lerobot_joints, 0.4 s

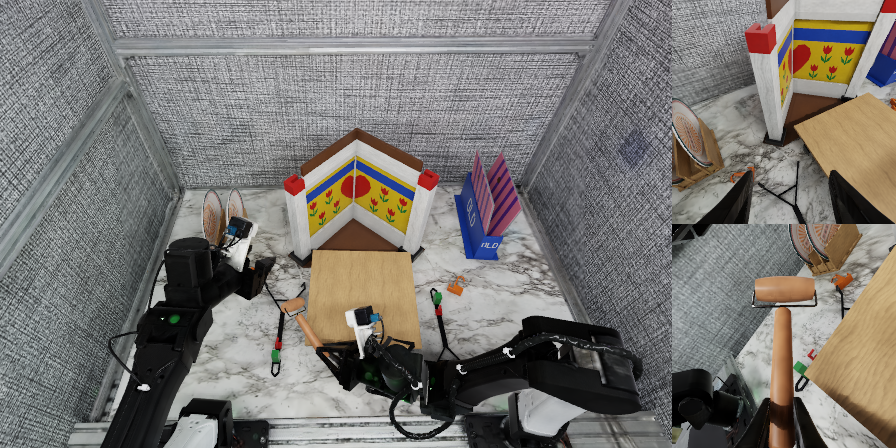R joints 76 92 26 52 14 47, 139 87 134, 46 86 -23, 57 -49 -66, 18. L joints -5 47 44 -24 22 11, 284 216 266, 79 -45 -42, -50 -87 -1, 56. Camera -151 66 873, 65 -1 -76, -2 -100 0
{"right_j1.pos": 76.5, "right_j2.pos": 92.2, "right_j3.pos": 25.8, "right_j4.pos": 52.0, "right_j5.pos": 14.0, "right_j6.pos": 46.6, "right_grip.pos": 19, "left_j1.pos": -5.0, "left_j2.pos": 46.9, "left_j3.pos": 44.1, "left_j4.pos": -24.4, "left_j5.pos": 22.1, "left_j6.pos": 11.0, "left_grip.pos": 59}

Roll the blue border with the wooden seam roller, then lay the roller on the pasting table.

{"right_j1.pos": 70.9, "right_j2.pos": 99.2, "right_j3.pos": 35.2, "right_j4.pos": 58.8, "right_j5.pos": 19.2, "right_j6.pos": 62.7, "right_grip.pos": 4, "left_j1.pos": -5.0, "left_j2.pos": 46.9, "left_j3.pos": 44.1, "left_j4.pos": -24.4, "left_j5.pos": 22.1, "left_j6.pos": 11.0, "left_grip.pos": 59}
